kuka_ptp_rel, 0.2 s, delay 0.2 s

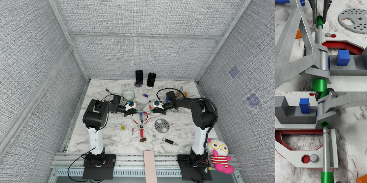R joints 15 119 69 -23 -54 -70, 353 -74 42, -4 82 -56, 100 4 0, 13. L joints -11 117 55 1 63 58, 345 81 45, 4 -92 -39, -100 -4 0, 17. Camera -100 82 882, 62 -2 -79, 0 -100 2

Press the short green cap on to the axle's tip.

R: PTP_REL {A1 0.00, A2 0.16, A3 0.11, A4 0.05, A5 -0.02, A6 -0.03}
R: GRIP(0.0)
L: GRIP(0.0)
